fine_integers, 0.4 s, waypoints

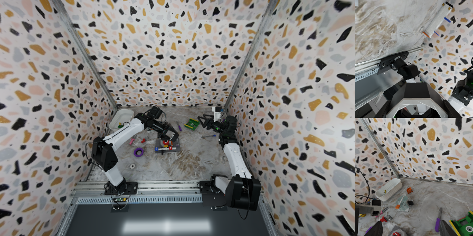R 346 -222 320, 72 68 -9, 59 -68 -42, 65. L 255 -33 241, -21 -80 -56, 47 -58 66, 58. Camera -138 -48 898, 64 -2 -77, -1 -100 1
34607,-22195,32013,-18627,-2986,-14235,6509,25531,-3341,24053,21648,4271,-5163,5769

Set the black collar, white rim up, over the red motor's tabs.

39704,-27260,29795,-21314,-1683,-14074,6510,26676,-2897,22625,22735,1660,-3075,1659
